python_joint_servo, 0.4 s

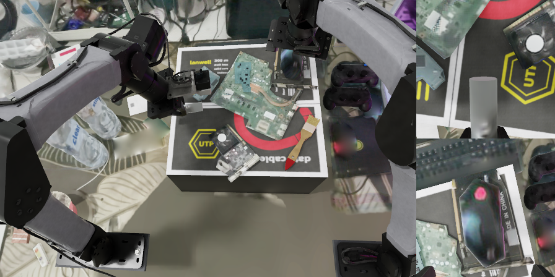R joints 25 126 114 -61 14 36, 466 -137 103, 35 -9 -93, -24 -97 1, 85. L joints -21 101 75 -53 19 59, 319 133 85, 5 -36 -93, -99 -14 0, 22. Camera 1 -4 701, 36 11 -93, 4 -99 -10
right.servo_j([0.435, 2.195, 1.992, -1.069, 0.246, 0.636])
right.gripper.move(0.085)
left.servo_j([-0.363, 1.764, 1.309, -0.917, 0.340, 1.027])
left.gripper.move(0.022)

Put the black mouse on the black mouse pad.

right.servo_j([0.416, 2.208, 1.935, -0.903, 0.205, 0.483])
right.gripper.move(0.086)
left.servo_j([-0.333, 1.607, 1.227, -0.933, 0.294, 0.799])
left.gripper.move(0.018)
